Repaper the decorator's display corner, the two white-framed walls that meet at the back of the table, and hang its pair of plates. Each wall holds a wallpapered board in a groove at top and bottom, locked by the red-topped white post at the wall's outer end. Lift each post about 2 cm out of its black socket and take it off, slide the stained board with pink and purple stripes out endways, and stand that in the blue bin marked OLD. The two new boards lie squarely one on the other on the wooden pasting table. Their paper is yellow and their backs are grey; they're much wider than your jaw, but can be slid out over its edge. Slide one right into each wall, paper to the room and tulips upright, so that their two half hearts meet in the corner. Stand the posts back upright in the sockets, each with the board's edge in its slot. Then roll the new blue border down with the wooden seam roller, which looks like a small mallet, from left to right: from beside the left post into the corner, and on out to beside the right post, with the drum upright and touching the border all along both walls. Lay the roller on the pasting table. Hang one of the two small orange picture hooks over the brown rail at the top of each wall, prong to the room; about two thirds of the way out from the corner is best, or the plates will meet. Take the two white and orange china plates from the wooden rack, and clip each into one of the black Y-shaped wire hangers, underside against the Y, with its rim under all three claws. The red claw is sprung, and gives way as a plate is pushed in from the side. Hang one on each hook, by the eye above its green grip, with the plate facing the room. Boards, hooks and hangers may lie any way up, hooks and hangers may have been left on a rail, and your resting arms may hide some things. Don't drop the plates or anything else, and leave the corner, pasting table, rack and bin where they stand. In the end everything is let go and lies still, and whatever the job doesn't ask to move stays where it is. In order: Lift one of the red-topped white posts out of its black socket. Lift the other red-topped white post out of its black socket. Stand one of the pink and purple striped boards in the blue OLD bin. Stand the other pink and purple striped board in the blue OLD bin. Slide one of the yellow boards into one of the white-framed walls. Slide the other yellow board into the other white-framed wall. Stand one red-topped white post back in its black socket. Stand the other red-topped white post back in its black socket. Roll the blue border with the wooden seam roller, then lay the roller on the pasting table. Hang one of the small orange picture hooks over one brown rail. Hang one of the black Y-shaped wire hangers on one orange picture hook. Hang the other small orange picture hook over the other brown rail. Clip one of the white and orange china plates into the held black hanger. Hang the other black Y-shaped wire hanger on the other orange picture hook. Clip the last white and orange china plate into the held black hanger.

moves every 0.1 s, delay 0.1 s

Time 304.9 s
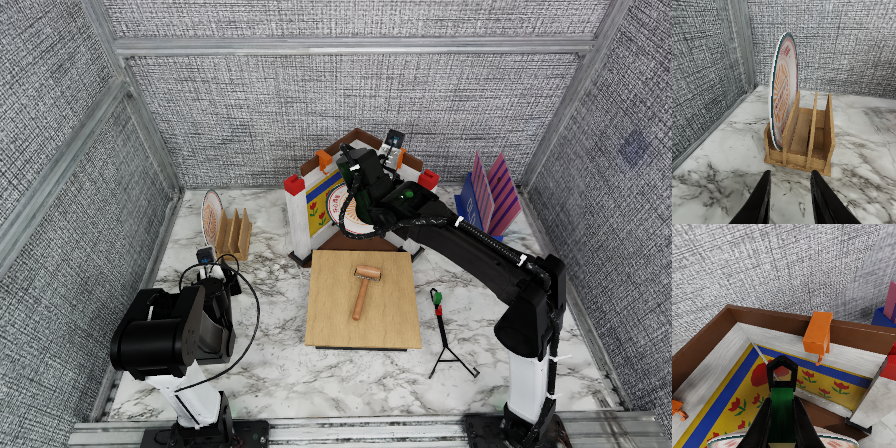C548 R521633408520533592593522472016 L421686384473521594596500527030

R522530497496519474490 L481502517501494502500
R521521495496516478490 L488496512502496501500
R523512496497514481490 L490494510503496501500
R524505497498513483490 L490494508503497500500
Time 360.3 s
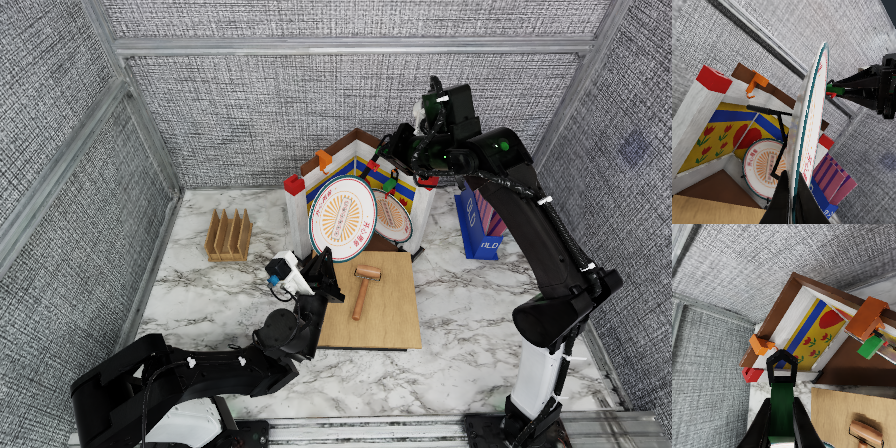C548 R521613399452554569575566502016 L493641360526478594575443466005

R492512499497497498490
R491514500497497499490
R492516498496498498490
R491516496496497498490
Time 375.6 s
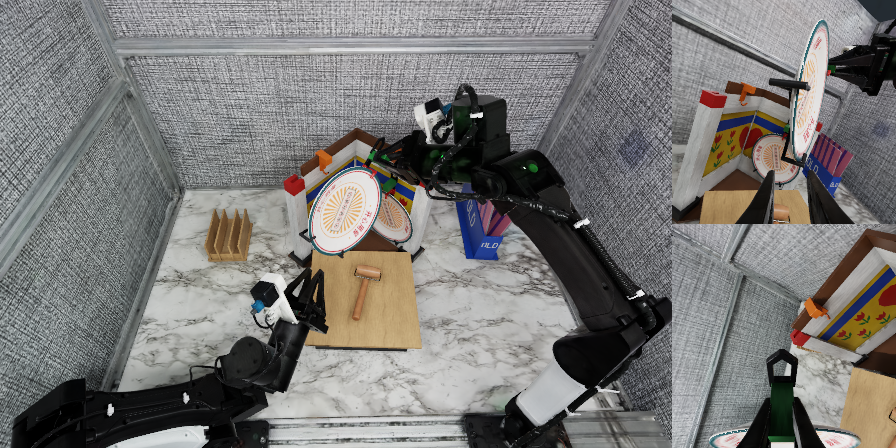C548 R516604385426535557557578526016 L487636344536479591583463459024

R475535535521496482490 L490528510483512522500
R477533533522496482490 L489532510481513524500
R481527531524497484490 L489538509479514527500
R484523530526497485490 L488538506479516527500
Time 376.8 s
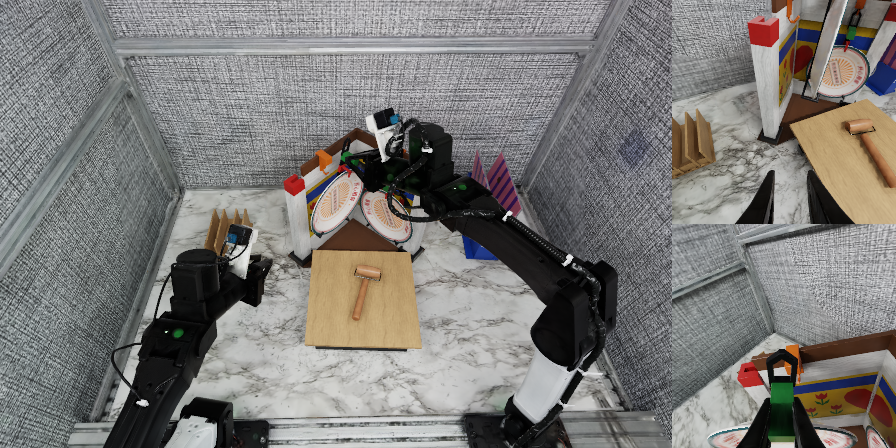C548 R503622402426518565568522570016 L461651360541544580590496456024

R489538518518503487490 L500498500500506504500
R491533517514503488490 L502488501505504501500
R493528517512504489490 L504481503508503499500
R495524515510504491490 L503479504508502498500
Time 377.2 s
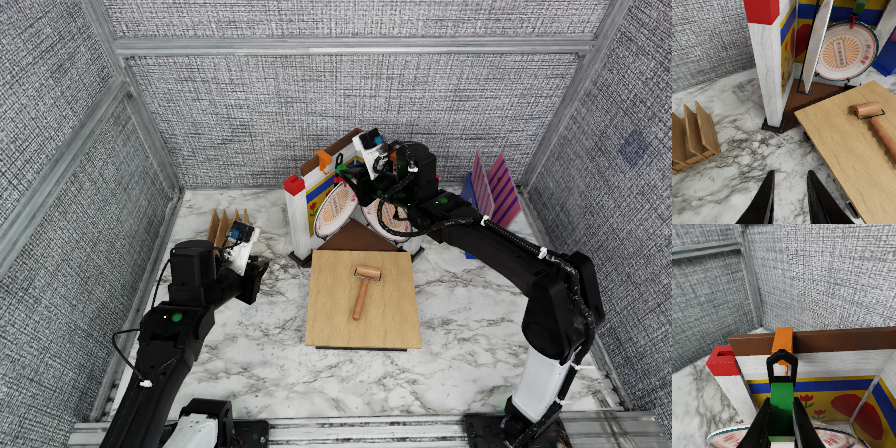C548 R501632406427517567568506573016 L460654361541551575588499453024

R495529514506504492490 L503480504508502498500
R494533513502504492490 L503482503507502498500
R494533512500504492490 L503484503507502498500
R494533510499503493490 L503484503507502498500
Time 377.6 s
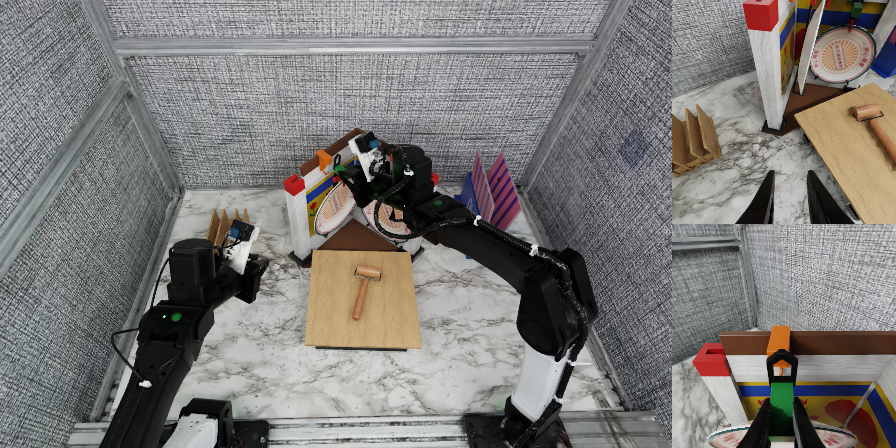C548 R499635408428517568569501573016 L460652361542550576588499452024

R495529508499503493490 L503485503507502498500
R496527507498503494490 L502486502506501498500
R496527506497502494490 L501490502504501499500
R495530506496502494490 L500494501
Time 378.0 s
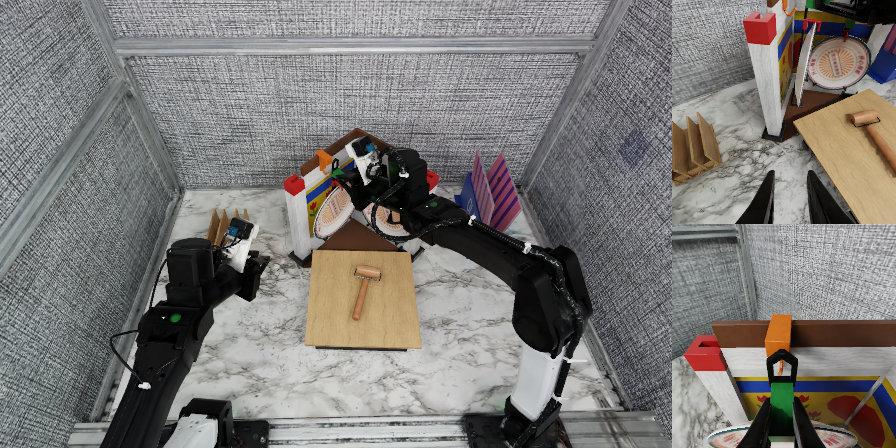C548 R499638408428519567569501573016 L461649362543546578587500451024

R495531505496502494490 L500498501
R496528505497503494490
R497524505498503495490 L500503500
R497521505498503495490 L500503500
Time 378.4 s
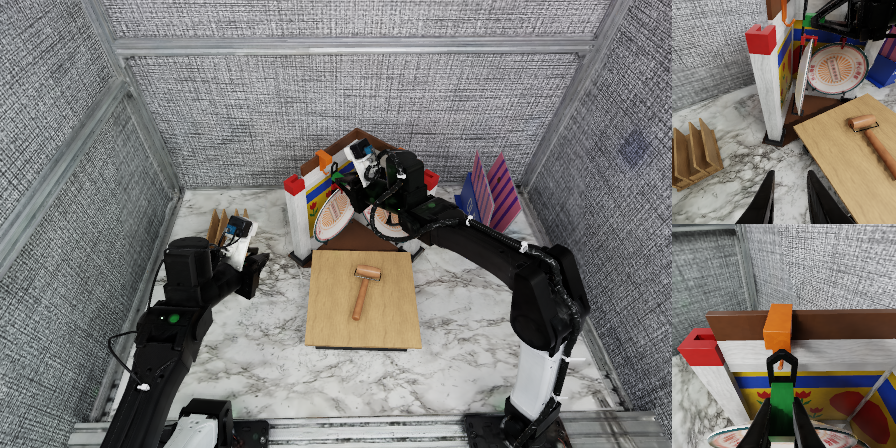C548 R498641408428521567568502573016 L461648362544544578587501451024

R498521506498503495490 L500503500
R498521506499503495490 L500502500
R498521506499503495490 L500502499
R498519505499502495490
R499513504500502496490
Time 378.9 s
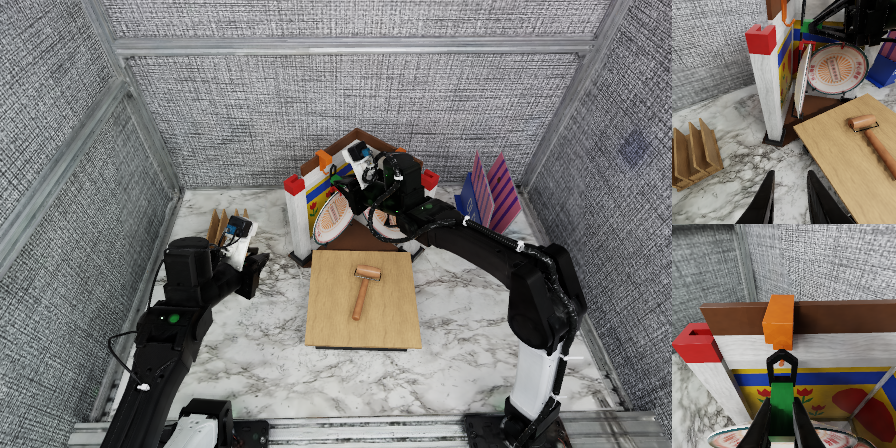C548 R497644409429523567569502572016 L461648362544544578587501451024

R501505502 L500502500
R502498501 L500502500
R501497500
R500497499
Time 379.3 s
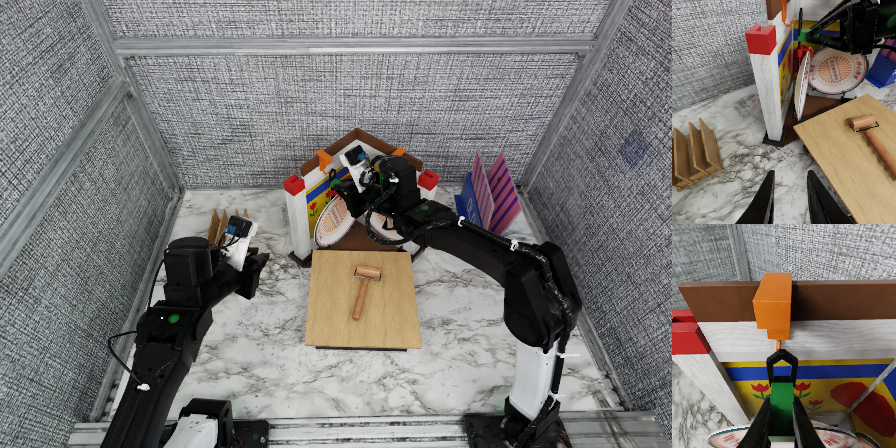C548 R497647410431526568570500571016 L461648362544544578587501451024

R500497499
R500497499
R500497499
R500497499
R500497499
R500497499
R500497499
R500497499
R500497499
R500497499
R500497500
R500497500
R500497500
R502502496499499500490
R504505494
R504506494
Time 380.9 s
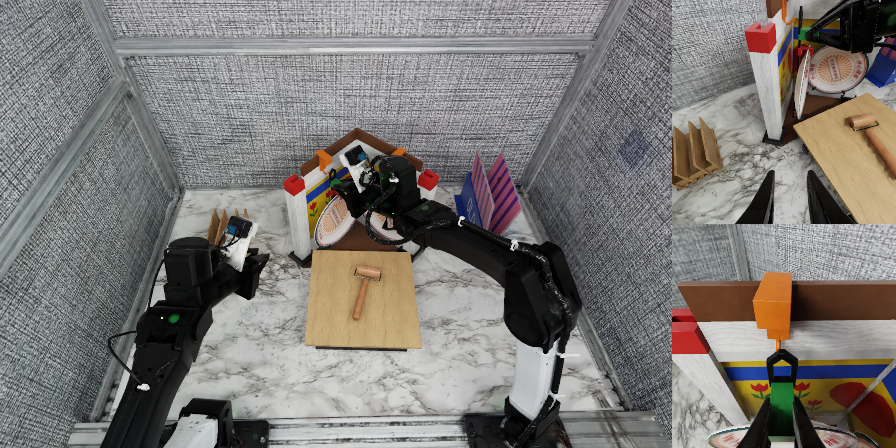C548 R497647410431526568570499571016 L461648362544545578587501451024

R504500494
R503489495502499501490
R501487496
R500486498
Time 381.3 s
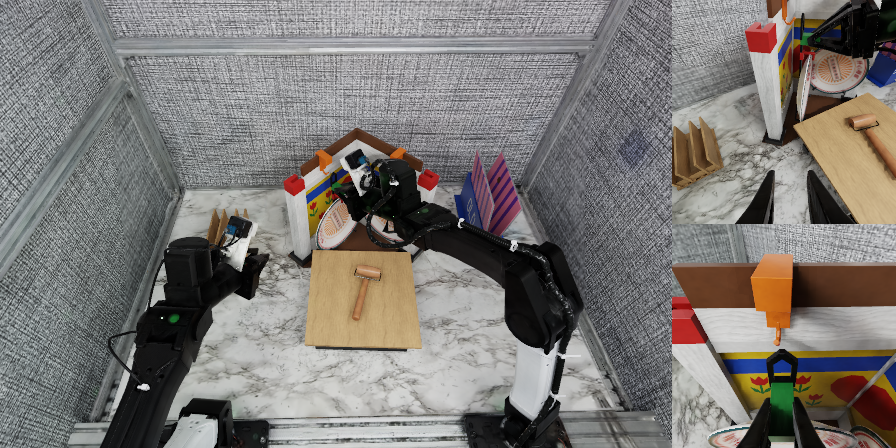C548 R498649409432527568570499571016 L461648362543545578587501451024

R498489500
R497489501
R497489501
R497491501
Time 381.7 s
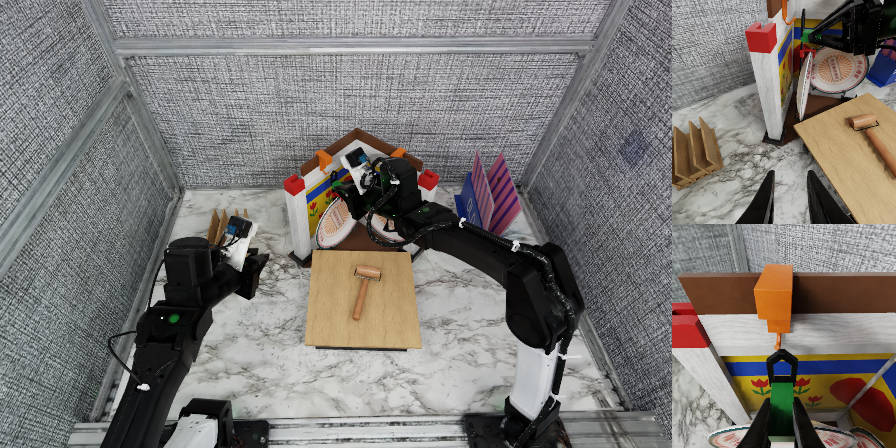C548 R498647409432526568570499571016 L461648362543545578587501451024

R497495500
R498497500
R498497500
R498497500
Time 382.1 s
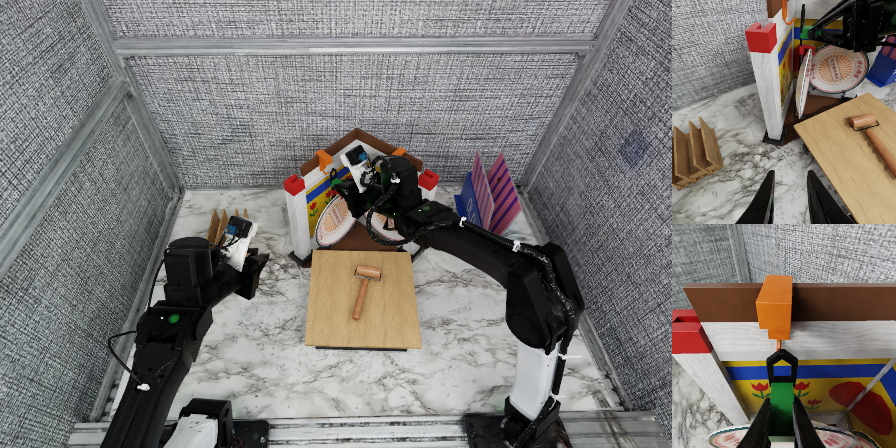C548 R498646409431526568570499571016 L461648362543545578587501451024

R498498500
R498500500
R498502500
R499503500
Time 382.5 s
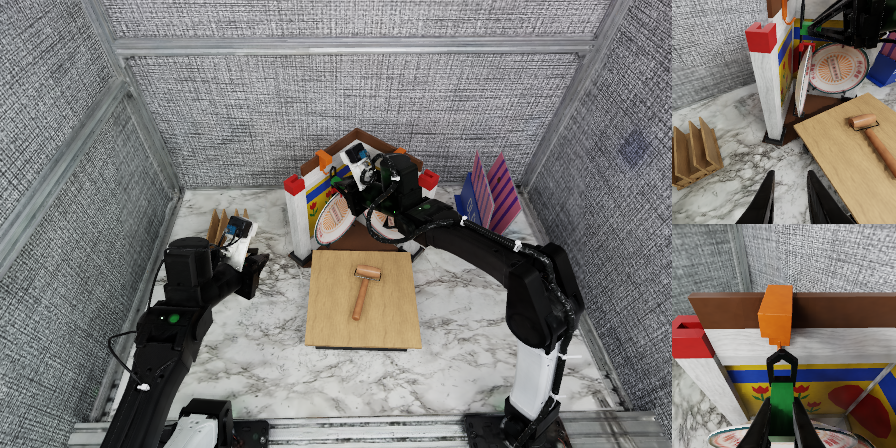C548 R498645409431525568570499571016 L461648362543545578587501451024

R499503500
R499503500
R499503500
R499503501
R500503501
R500503501
R500503501
R500503501
R500503501
R500503501
R500502501
R500502501
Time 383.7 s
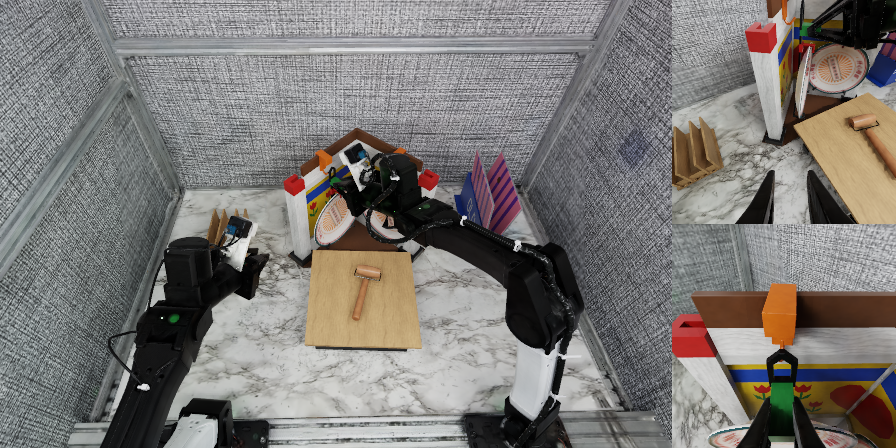C548 R497645409431526567570499572016 L461648362543545578587501451024

hold
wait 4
R499500502
R497500503
R496500505
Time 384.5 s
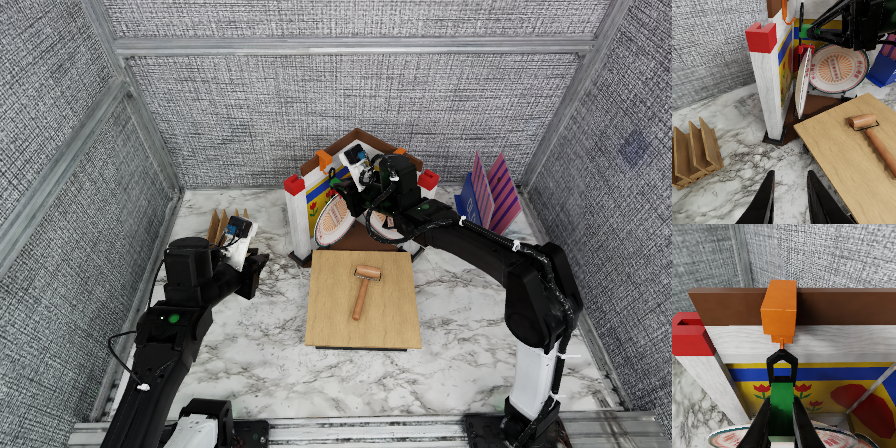C548 R497646409431526567570499572016 L461648362543545578587501451024

R494499505
R494499505
R493499505
R493500504
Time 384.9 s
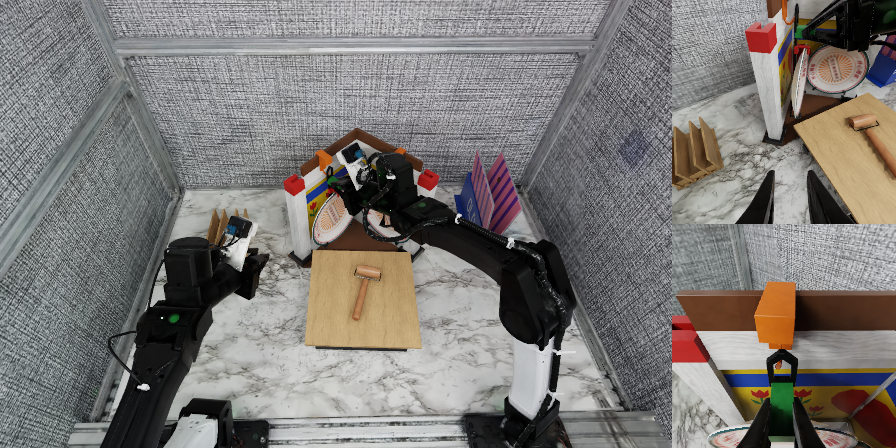C548 R495646411431525567569499572016 L461648362543545578587501451024

R495501503
R496502502
R498501502
hold
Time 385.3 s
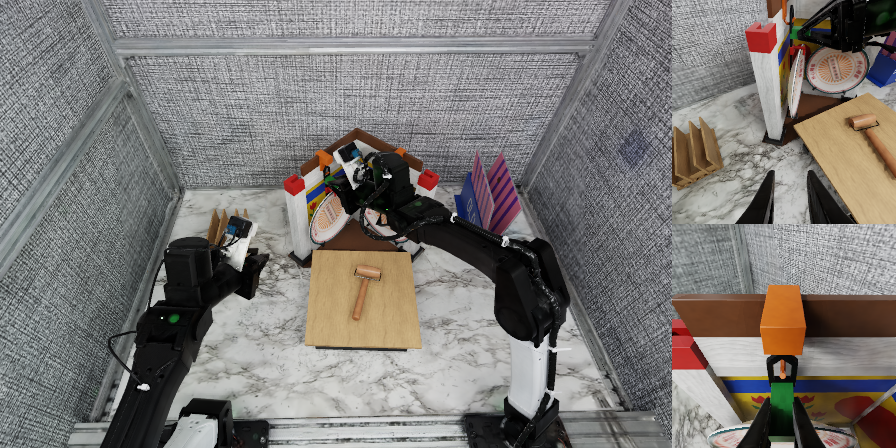C548 R494647412430525567569499572016 L461648362543545578587501451024

hold
hold
hold
hold
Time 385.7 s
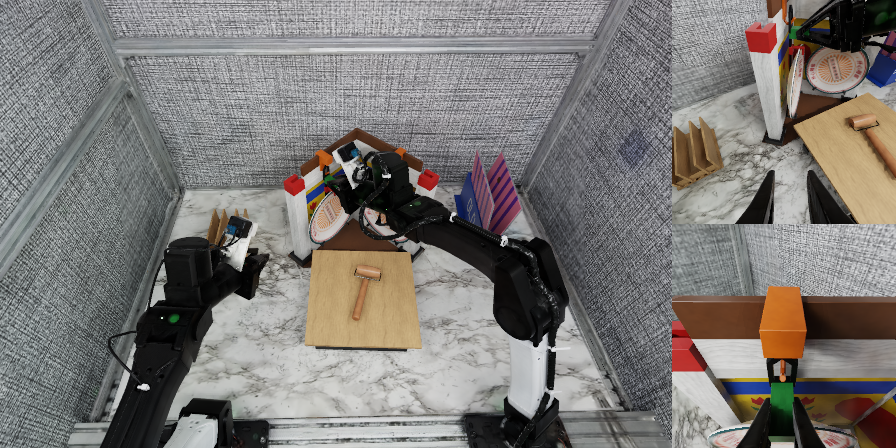C548 R493646412430525567569499572016 L461648362543545578587501451024

hold
hold
hold
hold
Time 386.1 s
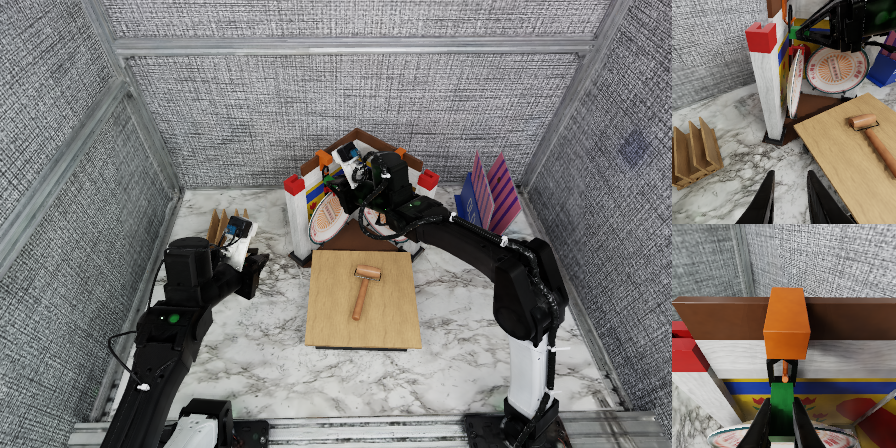C548 R493646412430526567569499572016 L461648362543545578587501451024

R501500501500501501490
R500501501
R500503502501500502490
R499506502
R499508502
R500511502
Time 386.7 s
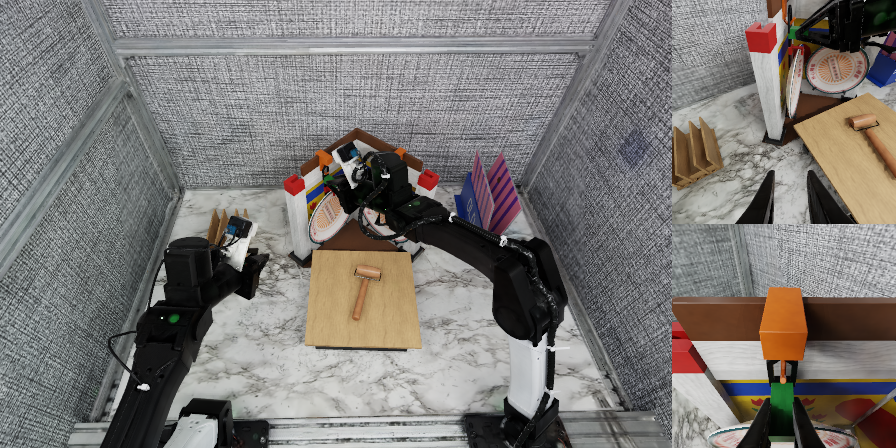C548 R493647413430525567569499572016 L461648362543545578587501451024

R500511501
R501514500
R501516500
R501515500
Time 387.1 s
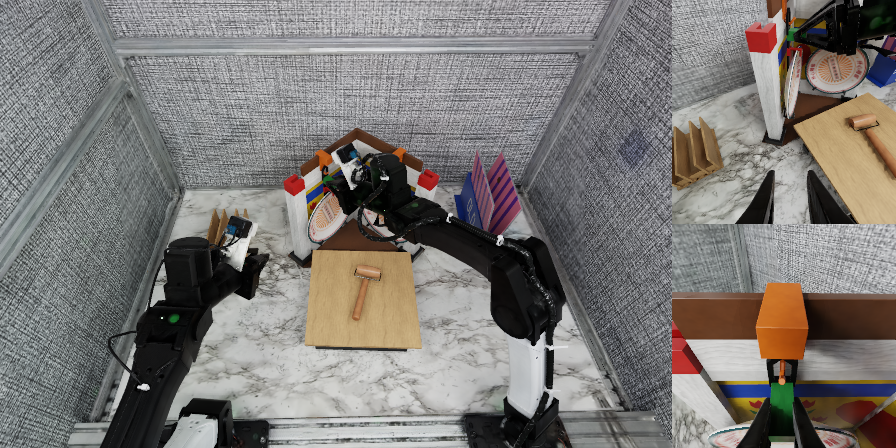C548 R493648413430524568569499572016 L461648362543545578587501451024

R501515500499500500490
R502514499
R502511499
R502509499
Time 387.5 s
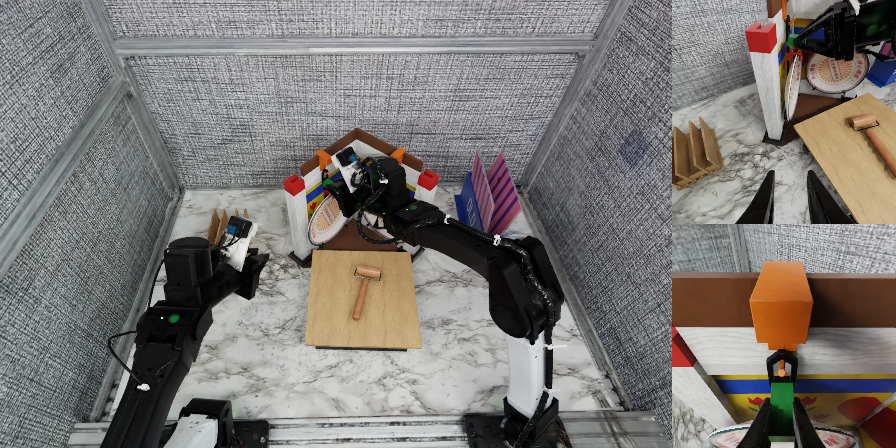C548 R493650413430525567569499572016 L461648362543545578587501451024

R502507499
R502507499
R502507499
R502506499
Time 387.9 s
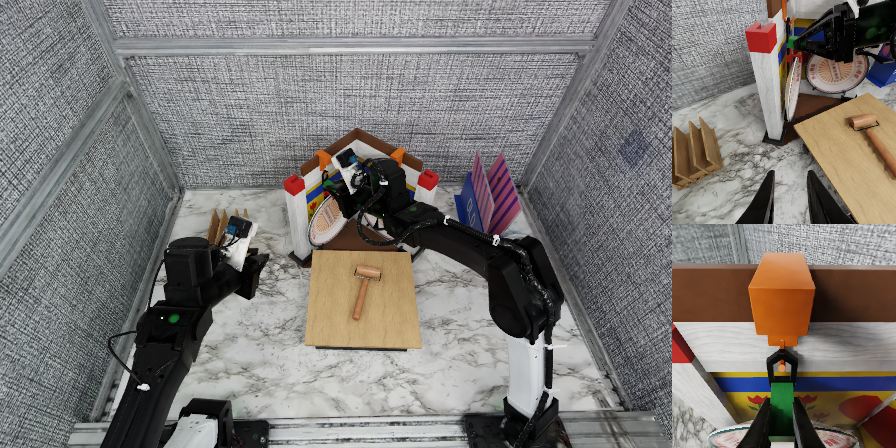C548 R493651413430524567569499572016 L461648362543545578587501451024

R502504499
R502504499
R502504499
R502504499
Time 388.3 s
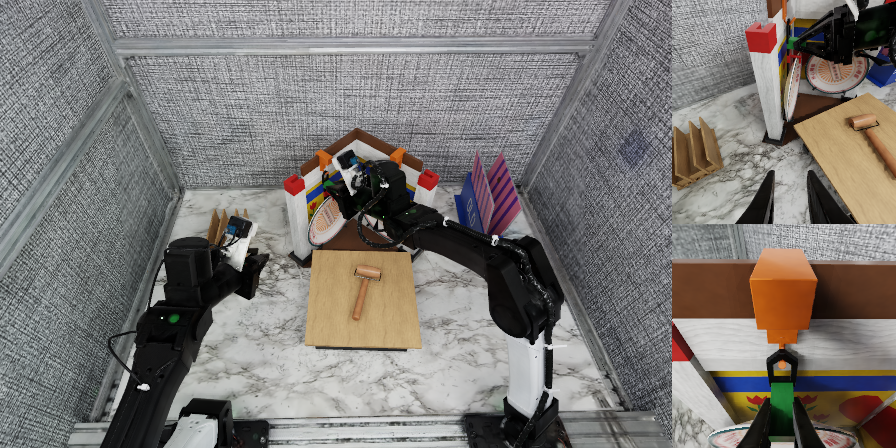C548 R493651413430523568570499572016 L461648362543545578587501451024

R501504499
R501504499
R501504499
R501504499
R501504499
R501504499
R501504499
R500504499
R500504499
R501504499
R501504499
R501503499
R500503499
R501504499
R500503499
R501503499498500499514
R501503499498500499506
